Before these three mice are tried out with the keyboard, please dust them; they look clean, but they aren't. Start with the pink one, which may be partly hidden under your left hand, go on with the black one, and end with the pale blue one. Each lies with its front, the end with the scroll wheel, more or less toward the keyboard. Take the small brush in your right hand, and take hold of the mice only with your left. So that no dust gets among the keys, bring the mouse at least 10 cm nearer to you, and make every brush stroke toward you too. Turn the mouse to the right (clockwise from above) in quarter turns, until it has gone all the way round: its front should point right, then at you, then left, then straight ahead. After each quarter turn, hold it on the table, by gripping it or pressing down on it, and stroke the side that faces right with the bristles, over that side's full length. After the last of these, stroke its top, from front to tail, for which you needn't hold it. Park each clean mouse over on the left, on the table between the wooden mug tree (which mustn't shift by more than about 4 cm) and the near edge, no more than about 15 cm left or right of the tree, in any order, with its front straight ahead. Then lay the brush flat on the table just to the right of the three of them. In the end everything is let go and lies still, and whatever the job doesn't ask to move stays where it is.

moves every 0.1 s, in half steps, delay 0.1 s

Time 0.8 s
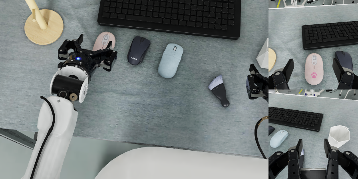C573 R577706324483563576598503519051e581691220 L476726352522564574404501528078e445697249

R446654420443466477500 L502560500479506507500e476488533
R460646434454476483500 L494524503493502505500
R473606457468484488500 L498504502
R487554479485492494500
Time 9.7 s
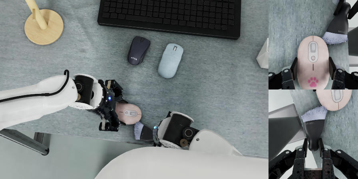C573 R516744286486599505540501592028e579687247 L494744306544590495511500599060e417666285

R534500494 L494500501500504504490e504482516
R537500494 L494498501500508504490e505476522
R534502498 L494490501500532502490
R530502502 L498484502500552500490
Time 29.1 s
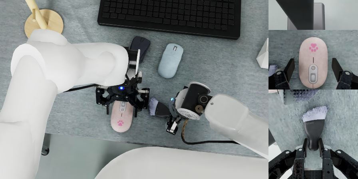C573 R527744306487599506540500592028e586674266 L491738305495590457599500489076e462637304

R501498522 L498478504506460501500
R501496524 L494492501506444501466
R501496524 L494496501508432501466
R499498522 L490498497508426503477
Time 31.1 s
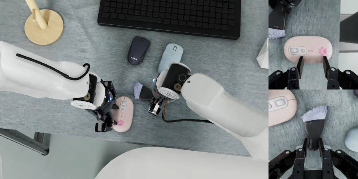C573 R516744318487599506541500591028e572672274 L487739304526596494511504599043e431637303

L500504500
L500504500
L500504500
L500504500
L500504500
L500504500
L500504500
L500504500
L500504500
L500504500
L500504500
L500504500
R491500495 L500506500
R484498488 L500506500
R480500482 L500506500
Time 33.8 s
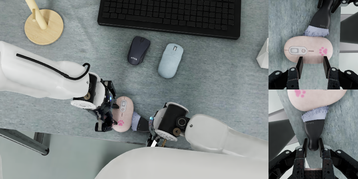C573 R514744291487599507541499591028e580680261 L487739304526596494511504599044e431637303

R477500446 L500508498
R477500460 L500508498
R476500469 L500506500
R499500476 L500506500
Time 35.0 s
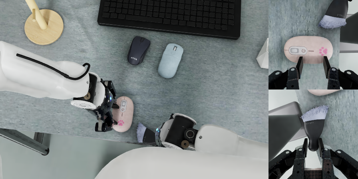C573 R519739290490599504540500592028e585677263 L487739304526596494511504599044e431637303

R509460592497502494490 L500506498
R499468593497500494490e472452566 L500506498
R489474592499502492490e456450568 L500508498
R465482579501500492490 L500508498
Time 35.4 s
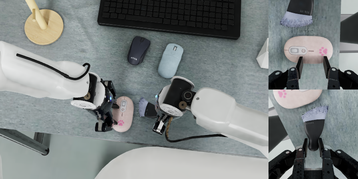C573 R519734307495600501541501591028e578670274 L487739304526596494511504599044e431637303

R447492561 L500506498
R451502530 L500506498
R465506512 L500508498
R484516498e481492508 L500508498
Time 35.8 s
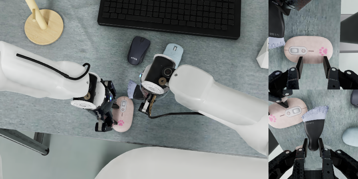C573 R510734315497600502541500591028e568666280 L487739304526596494511503599044e431637303

R493520493e491494505 L500506498
R501520494 L500506498
R499522490 L500508498
R499510474498500496490 L500508498
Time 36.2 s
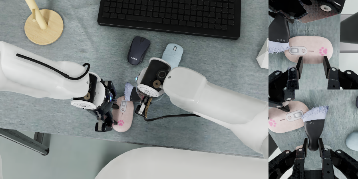C573 R509737314497600502540499591028e566666280 L487739304526596494511503599044e431637303

R497496460497502494490 L500506498
R496492446497500494490 L500506498
R497494438496500497490 L500508498
R496498436496500497490e512500499 L500508498
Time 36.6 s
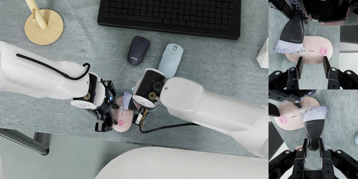C573 R508736305500600501541499591028e567667279 L487739304526596494511503599044e431637303

R498500436495500495490e506498501 L500506498
R499500438497498494490 L500506498
R496502436495498495490 L500508498
R496504436495498495490 L500508498
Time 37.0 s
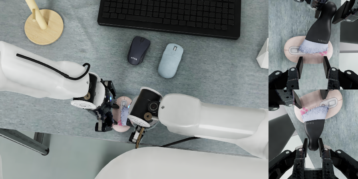C573 R507735293503600500541499591028e568668279 L487739304526596494511503599044e431637303

R497504438495500495490e492496503 L500506498
R498508448495500495490e489490509 L500506498
R498508466497498494490 L500508498
R500500470 L500508498
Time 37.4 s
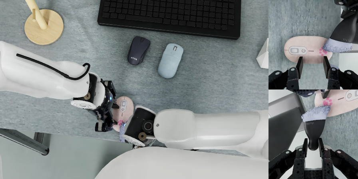C573 R506736284507600498541499591028e567668279 L487739304526596494511503599044e431637303

R506494467 L500506498
R536496478e530482513 L500496498
R561498485e552474514 L500486498
R591498499 L500466500500494500500
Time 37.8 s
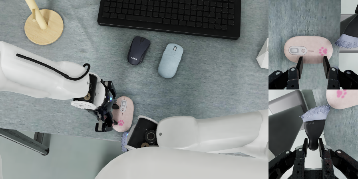C573 R512735278507600497540500592028e573666279 L487738303526596494511504599042e431636303

R604500494 L500448504498486500500
R614506513502502504490 L506462503494464497536
R615510533505502511490 L511482505491442495536
R616514563510504517490 L507496495487432493525
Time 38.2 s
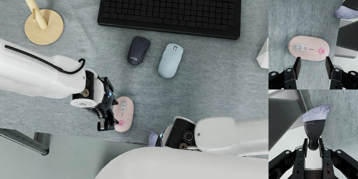C573 R529736280503600498539500592028e589662276 L488732304527596496490507599062e427634302

R615518583513504523490 L509498493485430492507e457546477
R591518588511504523490 L509500493487428490500e456554471
R568516584511504521490 L509500491486426488500
R533508558508504513490 L511500491490428485500
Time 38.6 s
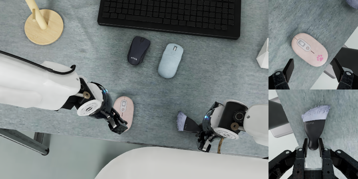C573 R548740295486599506539500592028e608654269 L490732303533594504442517579078e420642298

R518504532504504503490 L509500495492428485500
R502500514 L509500491492428485500
R501500506 L509500491494428483500
L509502489496442484500
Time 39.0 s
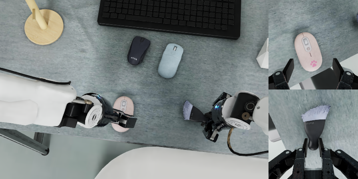C573 R551741301482598509541499591028e609653268 L492731303537591520411528537078e415654291

L505502489497454488500
L503500496499476494500
L505500495500494496500
L504496502
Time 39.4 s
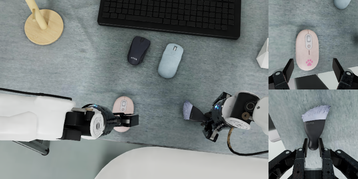C573 R551741301482598509541499591028e609653268 L492732302536589528407534512078e413665283

L502496504
L502496504
L500496504
hold
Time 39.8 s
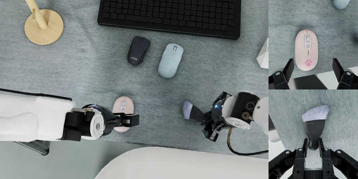C573 R551741301482598509541499591028e609653268 L493731302537589528407535512078e413665283

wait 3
L500500500501500506500
R500504500 L500500500503498512500
R500510500 L504500503513498529500
R498516498 L505502505519498544500
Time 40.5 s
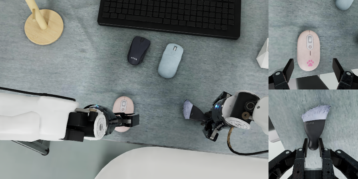C573 R551741301482598509541499591028e609653268 L492732301531590530405529510078e417664286

R500514496 L500512532526502547500e647414597
R500510496 L499528544526504545500e638446562
R500508498 L507538539517506524500
R500508496 L508552519505502505500
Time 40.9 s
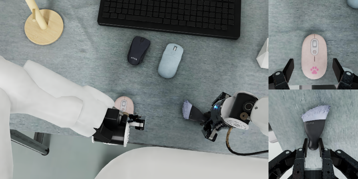C573 R551744302482598509541499591028e608655268 L492738306506591542401501512078e439653300

R502508496 L501542506
R502508496 L500524500e531490506
R500508496 L502510500500502500460e532476512
R500510496 L503498508504502502460
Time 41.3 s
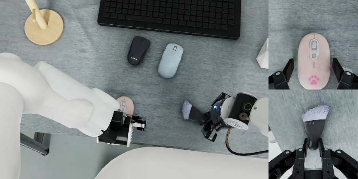C573 R551745302482598510541499591028e608655268 L492745307506591541401501512067e444653300

R501508494 L497492504502500502460
R503506494 L492486503502500500460e514470512
R503506494 L461482511502500500460e490454515
R503506494 L434480520502502502460
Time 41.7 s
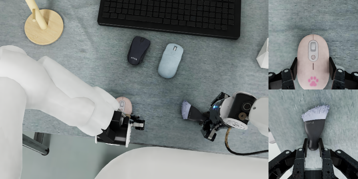C573 R551745302481598510541499591028e608655268 L490743307506591542401501513060e443648302

R503506494 L400490522
R503506494 L384494524
R503506494 L374498525
R503506494 L374498525
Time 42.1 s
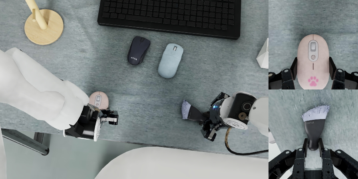C573 R551745302481598510541499591028e608655268 L468742311506591541401501513060e430640301

R503504494 L374496523
R503504492 L374496523
R503502492 L374496525e411474460
R503498494 L372496525e410480452
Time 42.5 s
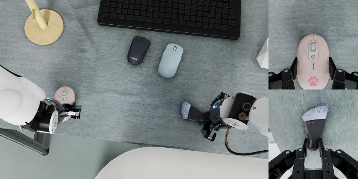C573 R551745302481598510541499591028e608655268 L444741315507591541401501514060e414634297

R503498494 L370498524502494502490
R502498496 L372498523
L386502522
L399508518e446506452
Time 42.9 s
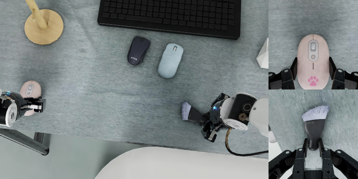C573 R551745301482598509541499591028e608655268 L420742319506591542401501512060e401631288

L437510512e459516461
L462512503
L490508501
L496506502
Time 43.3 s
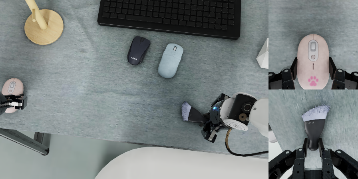C573 R551745301482598509541499591028e608655268 L411744320505591542401500512060e395632283

L500504502
Le495504495
L502500502500498500515
L496500500500498500515
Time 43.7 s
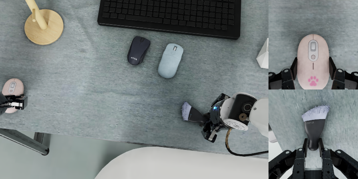C573 R551745301482598509541499591028e608655268 L411744320505591542401500512060e395633283

L498500500500500500513
hold
hold
hold
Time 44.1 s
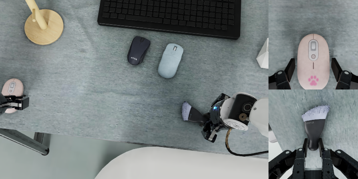C573 R551745301482598509541499591028e608655268 L411744320505591542401500511074e394632282

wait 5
L500486500
L500472500
L502440502
L502416502
L527434505504502498500e472464469
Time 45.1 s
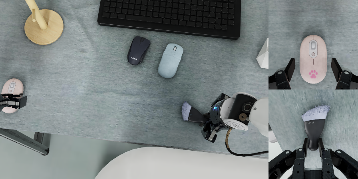C573 R551745301482598509541499591028e608655268 L411734320504591541401500512074e392627281

L551464502e491492489
L587490490500506498500
L613498486498510498500
L631502498498514498500
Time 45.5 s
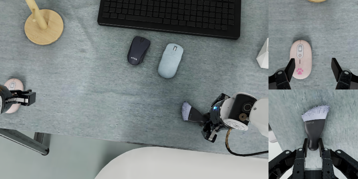C573 R551745301482598509541499591028e608655268 L426729319506591542401500515074e394625282

L630502509500514498500
L636502526500514498500e567538552
L635502538500512498500e575540552
L634504544500512498500
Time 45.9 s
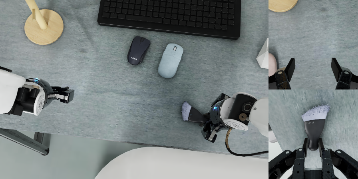C573 R551745301482598509541499591028e608655268 L452729325509590542403500522074e408631293

L636504544498514498500
L636502544500512500500
L636504544500512500500
L632516543500512498500
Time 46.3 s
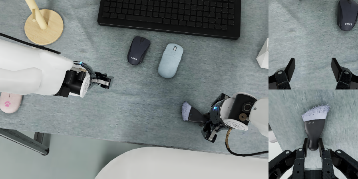C573 R551745301482598509541499591028e608655268 L475730334512591541404500529074e425635301

L628524541500512498500e606544512
L594526525500508500500e579540503
L562522511500506498500
L529512503
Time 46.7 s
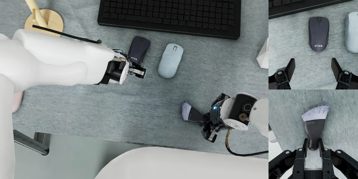C573 R551745301482598509541499591028e608655268 L497734342515590540406500535074e443642304

L510504499
L504504498
L502502498
L502502498
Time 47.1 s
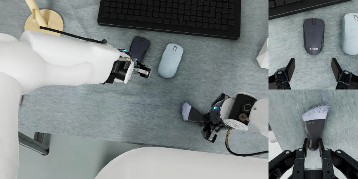C573 R551745301482598509541499591028e608655268 L498735342516590540407501536074e446643304

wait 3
L503500508
L506500515
L517504538
L523508560
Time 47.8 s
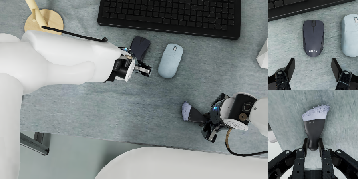C573 R551745301482598509541499591028e608655268 L500735346516591539407501536074e449644303

L523522558
L520536546
L513542523
L507540507
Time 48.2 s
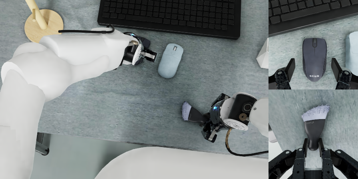C573 R551745301482598509541499591028e608655268 L504741356516590540407501536074e457649301

L502526500
L502512496
L502504500500498500460e497512494
L500502500500498500460e496512497
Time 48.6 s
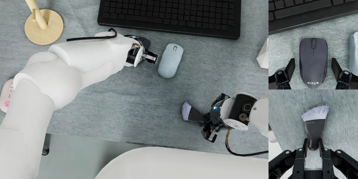C573 R551745301482598509541499591028e608655268 L504744356516590540407500536062e460654299

L498502498498498500460
L496502498498500500460
L496502498500500500460
L498502500500498500460
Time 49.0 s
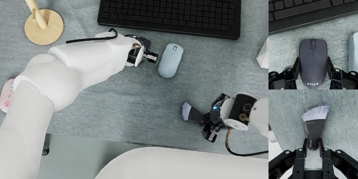C573 R551745301482598509541499591028e608655268 L504744356516590540407501536053e460654299

L496496497498500500490
L497490490
L489484461500520500490
L482478438502540500490
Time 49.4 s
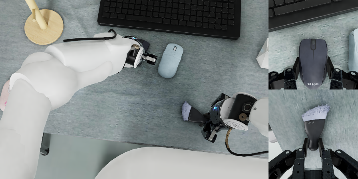C573 R551745301482598509541499591028e608655268 L504743353517591538408501539053e457653300

R500496500 L464484416502558500490
R500492500 L462488402502568498490e406464507
R494486503 L461494390502572500490e418470502
R489482505 L466494387500572500490
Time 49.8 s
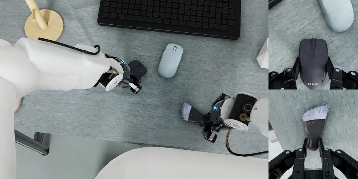C573 R551743301482598509541499591028e607655269 L497742330534591525439500579053e440644303

R469486514 L477494392500574500490
R450494518498498500490 L484494399502574498490
R436498520498498498490 L491500429502570498490e492486501
R430498522 L495506456500566500490e504494502
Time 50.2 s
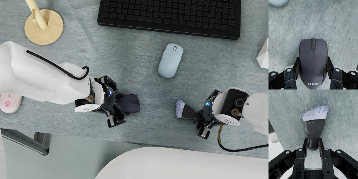C573 R545742303483598508541500591028e604655272 L494742310542591506483501599053e434639303

R428498523500498498490 L496508486502542500490
R430498522 L504504500502522500490
R434504522500498498490 L506502503502510500490
R440510519 L506502503
